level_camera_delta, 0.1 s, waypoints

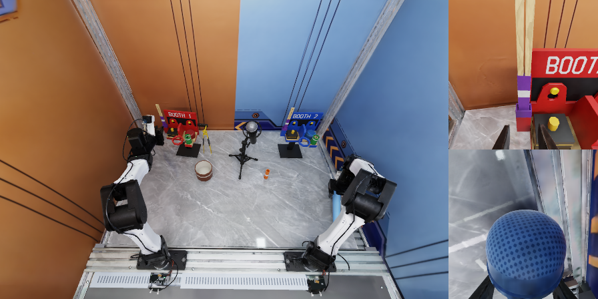R 552 862 391, 9 98 -16, 93 -14 -33, 55. L -322 638 648, 15 17 97, 99 0 -15, 27. Camera 892, 0 78 63, 100 1 0

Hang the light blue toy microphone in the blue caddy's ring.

R500508498500499500501 L500500500500500500501
